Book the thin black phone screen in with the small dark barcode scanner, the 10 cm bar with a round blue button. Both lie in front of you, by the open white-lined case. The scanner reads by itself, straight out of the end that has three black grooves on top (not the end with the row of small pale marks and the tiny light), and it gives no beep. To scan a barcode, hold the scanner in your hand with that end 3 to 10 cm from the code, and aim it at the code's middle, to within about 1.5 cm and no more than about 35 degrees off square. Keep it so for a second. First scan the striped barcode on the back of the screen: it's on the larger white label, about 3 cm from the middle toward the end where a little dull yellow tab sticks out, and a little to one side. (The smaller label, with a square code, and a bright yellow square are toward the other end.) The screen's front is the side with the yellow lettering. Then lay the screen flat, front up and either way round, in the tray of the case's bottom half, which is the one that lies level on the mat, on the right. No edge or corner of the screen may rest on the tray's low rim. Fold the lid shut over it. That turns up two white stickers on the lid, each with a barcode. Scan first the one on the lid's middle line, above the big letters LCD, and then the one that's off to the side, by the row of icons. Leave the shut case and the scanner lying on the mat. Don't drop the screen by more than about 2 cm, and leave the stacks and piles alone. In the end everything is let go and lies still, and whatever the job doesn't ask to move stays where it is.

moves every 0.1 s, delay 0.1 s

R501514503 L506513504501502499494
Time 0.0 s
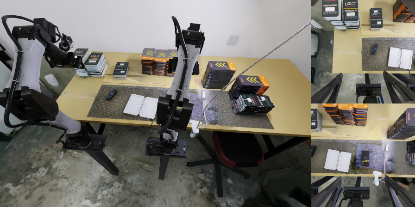C551 R528607385504587548600499495092 L391608396501587550600503494092

R503528505499500500500 L512526509503504499494
R504536506 L517535510504506498500
R502522503 L513522503503504498500
R502521502500500500500 L513520502504504498493
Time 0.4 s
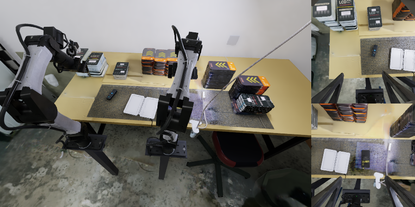C551 R529618387503589546600499495092 L393618400503586551599503489086

R504524505 L516522507506505497493
R504533505500501500500 L520531508505506497500
R504523502 L515521504503504497500
R504522503 L515522504503504496494
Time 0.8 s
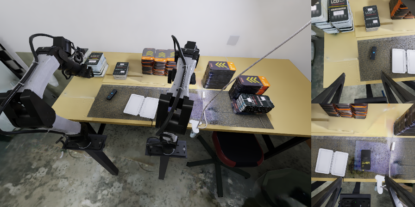C551 R529628389503589545600499495092 L397628403506584554599504484080

R506525506 L517523508506505496494
R506534505500501500500 L521531508505506496500
R505523502 L516522503503504496500
R505523503 L515521504503504496494
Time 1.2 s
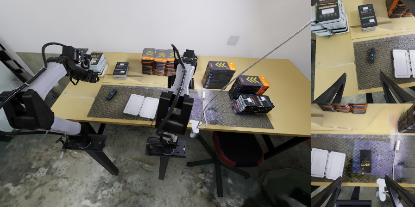C551 R530638391503590544600500495092 L402638406509581557598503479075

R506528507500501500500 L517523508505505496494
R506538506 L521532509505507496500
R505527504 L516524504502505496500
R505528503498500501500 L515526504501505496493
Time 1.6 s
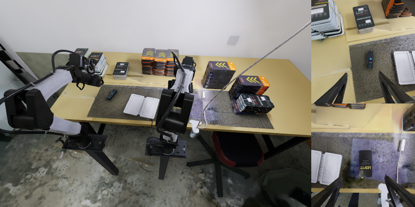C551 R531648393503590544600500494092 L406646409514578561597503475069

R506530506499500500500 L517529508503506496493
R506536506 L520535508502507497500
R504528502 L516529502499505497500
R505522502498501501495 L514523502500505497494
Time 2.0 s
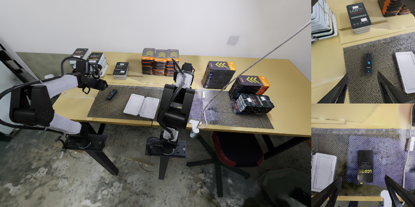C551 R532658394503590543600500494092 L410656412518575563595502470063

R505519504499501500495 L512517505502504497494
R505520504 L513519504501504497500
R504518502 L512518501500504498500
R504514502 L510514501500504498500
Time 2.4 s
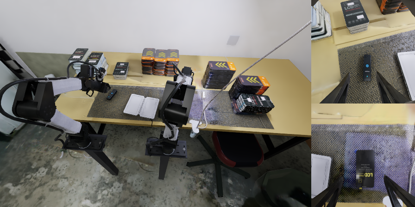C551 R533664396503591541600500494088 L413662415521574564595502467057

R504511502 L508511501501503498500
R504510501 L508509501501503498500
R504510501 L508509500500503498500
R504510502 L508509501500503497500
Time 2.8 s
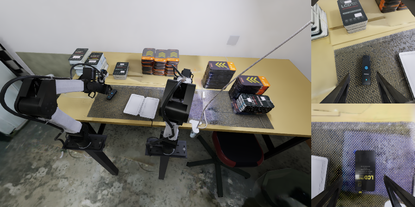C551 R533668396503591541600500494088 L414666415522573565594502466057

R505510502 L508509501501503497500
R504507501 L507507499500503498500
R504504500 L506504498499503498500
R504502500 L506501499
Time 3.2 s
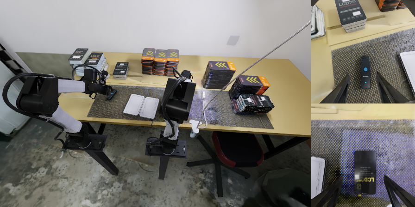C551 R533670396502591541600500494088 L415668416523572565594502465057

R504501501 L506501499
R504501501 L505500499
R504501501 L505500499
R503501500 L504500500
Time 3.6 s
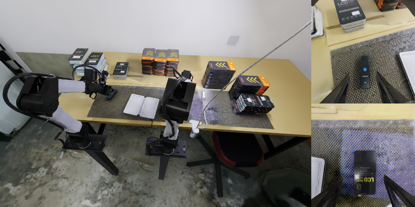C551 R533670396503591541600500494088 L416668416524572565593501464057

R502501500 L503500500
hold
hold
hold
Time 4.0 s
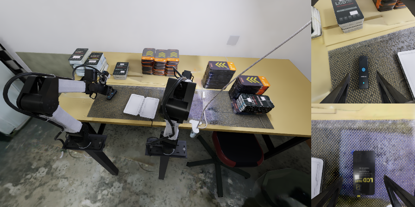C551 R534670397503591541600500493088 L417668416526573564593500463057

hold
R500511499 L501509502
R501522499 L502519503
R500527496 L502528500
R500524496 L501530497497499501500
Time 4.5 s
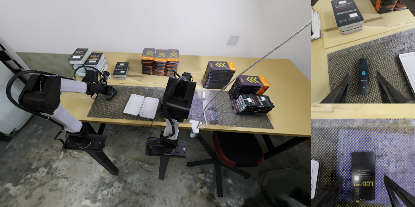C551 R534675397504591542600499493088 L418671418526571566593500462057

R500516498 L499525498
R500512499 L497522497
R499510499 L496521497
R499510499 L496521497
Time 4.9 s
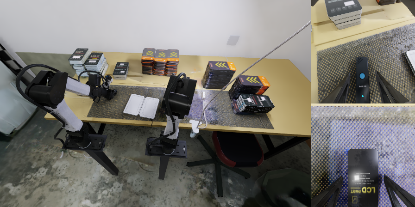C551 R535681396503591542600499493088 L418678417527571565592500461057

R499506499 L496515497
R499504499 L496509497
R499504499 L497503499
R499504499 L497502499
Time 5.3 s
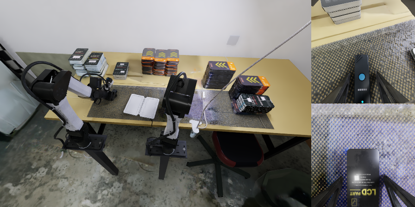C551 R535682396503591542600499493088 L418682417527572564592500461057

R499504499499500501494 L497502499499498501494
R499504499499500501494 L496502499500498501494
R499504499499500501488 L496502499500498501488
R499504498498500501488 L497502499499498500488
R498504497498500501488 L498502499499499500488
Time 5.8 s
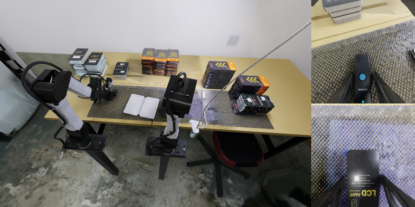C551 R535682397503590542600500493076 L418682417526572565593501462044

R498504497498500501488 L499502499499499500488
R498504497498500501488 L500502498499500499488
R498504497498500501488 L500502498499500499488
R498504497498500501494 L501502498499500499488
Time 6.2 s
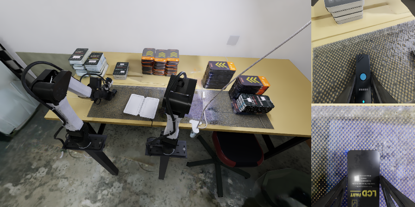C551 R535682397503590543600500493070 L417682417525572565593501463031

R498504497498500501494 L502501498499501499494
R498489497498500501494 L503485497499502499494
R498474497498500502504 L504468496499503499494
R492464500500500505500 L512462493501509497504
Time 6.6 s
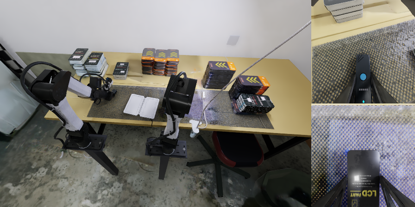C551 R534682396502592540600500493070 L417682415525574562593500463031

R489456509505500508500 L520458498506514494500
R482455518509500515500 L528460499509520492500
R475457521510501520500 L533463496510524491500
R468461519509502524500 L536467493510527491500
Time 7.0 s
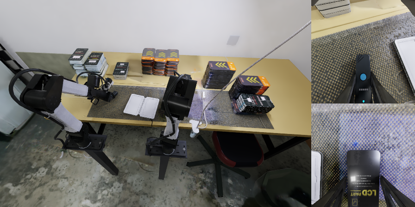C551 R530676393492594534599510494071 L422678408536576554588492453031

R465462518509502527500 L537469489509528491500
R463462519509502528500 L538471486509529490500
R462462518508501529500 L538470486509529489500
R462463516507501529500 L538469485509529489500
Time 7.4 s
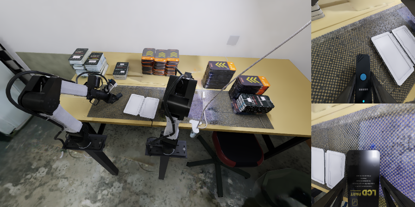C551 R521671394471589536594534492071 L431676401554572542573484434031

R461464516506501530500 L539468485510529489500
R460465515506501530500 L539467488511529488500
R459464514505500531500 L538468487511529488500
R458464513505500531500 L537471486510529488500
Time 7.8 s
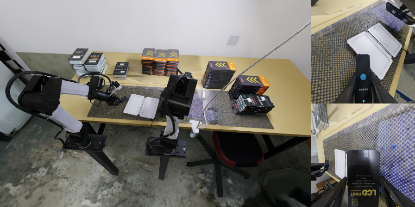C551 R511666396449577538581558490071 L441673393570566526552477418030

R456465511505499531500 L537474484509528488500
R457467507504499531500 L537474488508525488500
R459471502501498529500 L535474492508522489500
R466474499499498525500 L529476497508517490500
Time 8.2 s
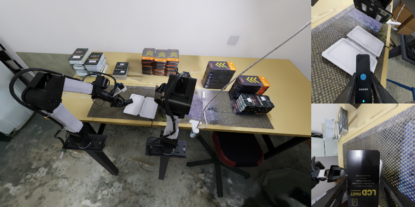C551 R502660400432559543563577493071 L451670386580560506528473408030

R471476499499498521500 L526478501508512492500
R476479498499498518500 L523479505507508494500
R478481498499498515500 L521479508507506494500
R481482498499497513500 L518480510506504495500
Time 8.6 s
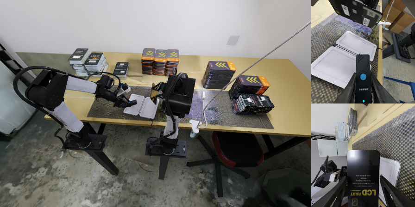C551 R496657401423547544549587493071 L458668383583556498516474405030

R483482497499497511500 L517481509505503495500
R484483498500497510500 L517482509505503495500
R484484498501497510500 L516482510505502495500
R484484498501497510500 L516482510505502496500
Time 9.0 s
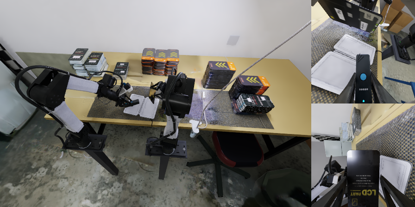C551 R493656401420541543542590493071 L461667383583555497513474404030

R486485496500497508500 L513482510505502496500
R488486496499497507500 L510483511505502496500
R490487497500497505500 L508484511506501496500
R491486498502497504500 L508485510506501496500
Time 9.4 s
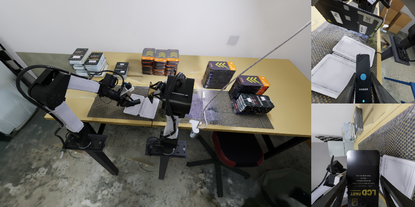C551 R491655401418538543538592491071 L463667383584555496512474404030

R492487498502497503500 L507485509505501497500
R492487498502497503500 L507485508505501497500
R494488498503497502500 L506487507505501497500
R496489499503498501500 L504491504503501498500
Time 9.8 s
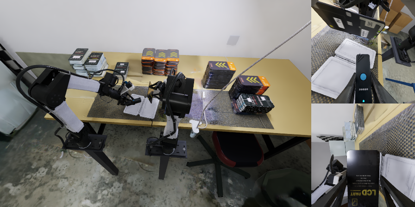C551 R490654401417536542536593491071 L464665385584554497512476404030

R498491500 L502493502
R499495501 L501494502
R500497501 L501497500
R501498502 L500498500
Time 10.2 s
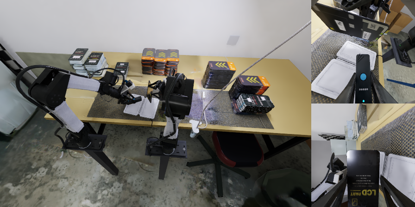C551 R489652400416534541535594493071 L465663386585553498511477403030

R501498502
R501498502
R501498503
R501498502
R501499502
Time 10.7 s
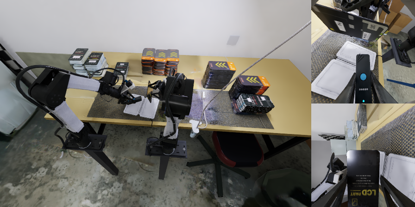C551 R489652400416534541535594493071 L465663386585553497511477403030

hold
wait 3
R500505498499501492500 L486502501503502503500
R500510496498502484500 L472505503507503506500
R500513496499503477500 L467501516512505508500
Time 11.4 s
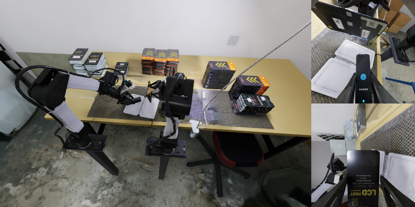C551 R489652399416537540537592490071 L463664384584555495511476404030

R503514498501503473500 L468497527517507508500
R506517499500504472500 L471494537519508509500
R508519500500504471500 L471500539518508511500
R509516502500504477500 L478507529513506510500
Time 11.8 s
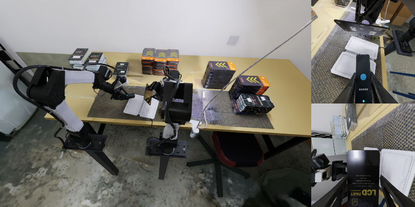C551 R487655396427556539557582488071 L453659392579561498507487401030

R509515501500504477500 L478508529512506511500
R509515500499504476500 L475508530510506512500
R508512500500504480500 L478508528509504511500
R510512501501505479500 L477508529510505511500
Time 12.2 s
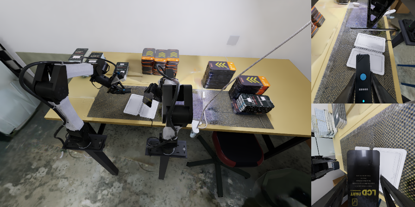C551 R486659395441571538572568486071 L447656401574567501501500400030

R510513500499505477500 L474508530508505512500
R509512499499505481500 L477509526507504511500
R511512501499506479500 L475509528508504511500
R511512500499507477500 L473508529508505512500
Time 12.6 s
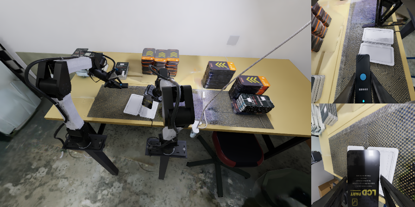C551 R486662394455581538584553486071 L441654410569573505496511401030

R510510500499506481500 L477510526506503511500
R512511502499507480500 L475510527506504512500
R512514501499507477500 L473509529506504513500
R511513501499507481500 L475510527505503511500
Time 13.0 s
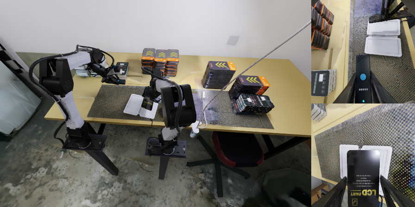C551 R486664392470588537592537485071 L435651418563578509490519402030

R514517501498508481500 L474511526505503511500
R514519502498508481500 L476512524504503511500
R512520502498507481500 L476512525505503510500
R512514502499506485500 L480514516502502508500
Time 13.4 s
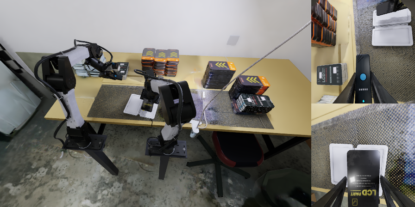C551 R486668391485592536596522483071 L430649427557581514484528405030

R513512503500506487500 L482514513501501508500
R511512503500505488500 L483514513500501507500
R510514502500505488500 L483514514500500507500
R509513503500505489500 L484515512499500507500
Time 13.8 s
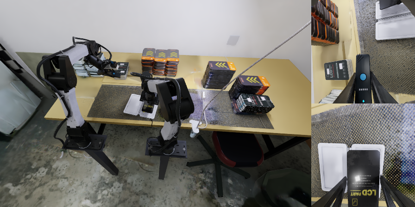C551 R487671391495594535598512481071 L426648432553583517480532407030

R509511503501505491500 L485516510498500506500
R509510504501504491500 L486516509498500506500
R508509504501504492500 L486516509498499505500
R508510503501504492500 L486516509498499505500
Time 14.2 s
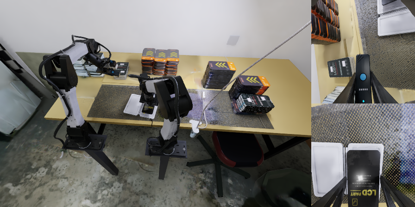C551 R487674391501594534598506480071 L424647435551584519477534409030

R507509504501504492500 L487516508498499505500
R507507504501504494500 L489516505497498504500
R507505504501503495500 L490517503496498504500
R507503505502503496500 L491517502496498503500
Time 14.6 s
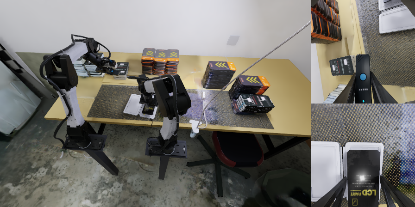C551 R488676390505594533598502480071 L423647436549585520476536410030

R507503505502503496500 L491517502496498503500
R507503504502503496500 L491517502496498503500
R506503503501503496500 L493515502496498503500
R504502501500502497500 L496509501498499502500
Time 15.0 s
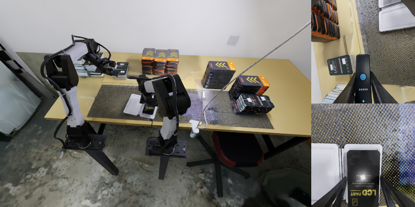C551 R488676391507594534598501479071 L422649437548586519476533409030

R502501501 L498504500
hold
hold
hold
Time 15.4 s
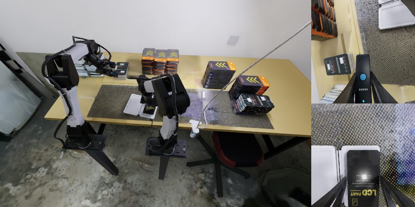C551 R489676392510593535597499477071 L421651437546587518476532408030

hold
R498504499502499500500
R497506499504498500500
R497510497504498499500
R503515490
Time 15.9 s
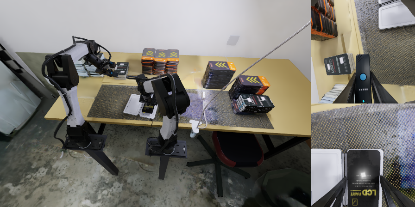C551 R487676394508592540598501478071 L421651437546587518476532408030

R504516490
R505516491
R505514490
R506512490
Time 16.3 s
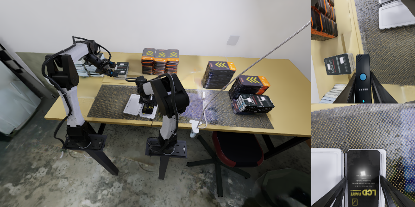C551 R487678394508591541598501479071 L421651437546587518476532408030

R505510491
R505510491
R505510490
R505509490
R504507493
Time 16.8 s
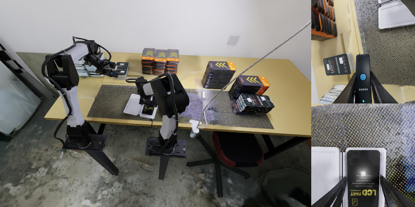C551 R487679393509591540598500479071 L421652437546587518476531408030

R502503496
R501502498
hold
hold
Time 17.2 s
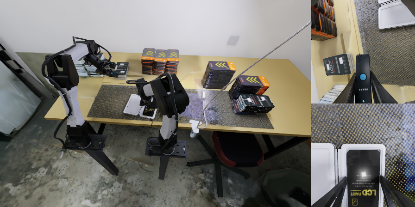C551 R488680392509592539598499479071 L421652437546587518476531408030

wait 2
R500499500501500500500
R499498500
R499497500501501500514
R499497501501501500511
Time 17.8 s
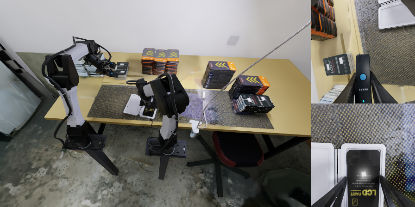C551 R488681392510591539598499479073 L421652437546587518476531408030

R500497501501501500506
R499498501
R499498501
R499498500
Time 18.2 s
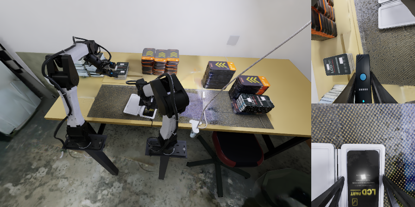C551 R488681392510591540598498478081 L421652437546587518476531408030

R497484501
R494471501500500499500
R481465508502499494494
R468465517506499491494
R462477517506500486488
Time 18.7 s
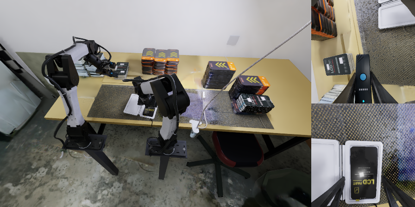C551 R485674390514592537598493481077 L421652437546587518476531408030

R463489514505502482488
R472493513505503484491
R471491515506503484488
R469489516506503483488
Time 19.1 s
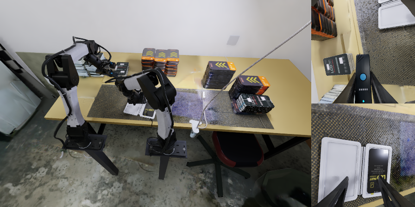C551 R472671392529588539596475484061 L421652437546587518476531408030

R469491516507502486494
R470494515507502486490
R472495513506502486494
R471497513506501487500
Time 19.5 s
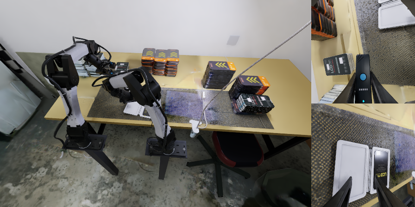C551 R462670394544580540590458485046 L421652437546587518476531408030

R480498510506501492500
R484500510506501494495
R487501508504501494495
R486504507503501494500
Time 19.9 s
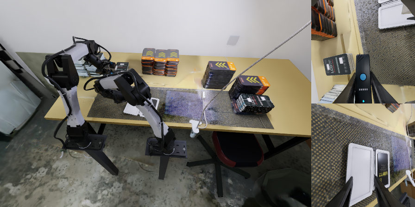C551 R454670396552574543585450483042 L421652437546587518476531408030

R488505505503500494500
R490504505503500495500
R491503505502500496500
R491503505502501496500
